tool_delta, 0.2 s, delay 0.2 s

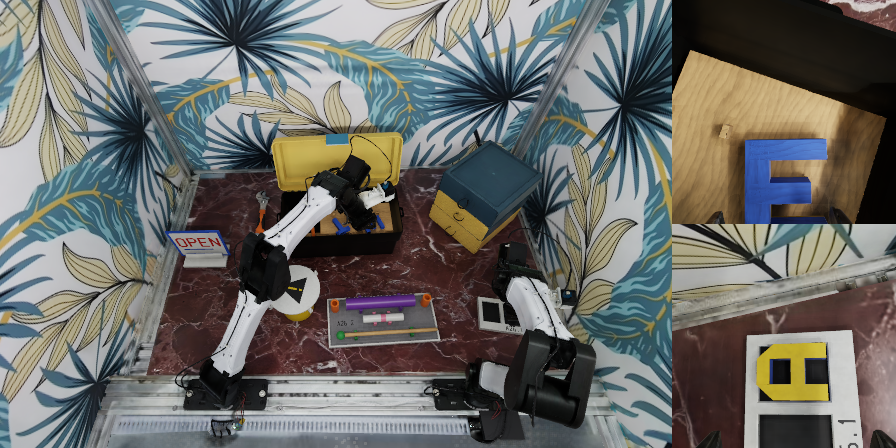R 472 888 332, 61 79 0, -16 12 -98, 71. L 74 848 587, 46 87 18, 37 0 -93, 47. Camera 974, -2 83 56, 100 2 0

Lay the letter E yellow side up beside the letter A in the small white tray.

R500500500500500500501 L496499522500499499499
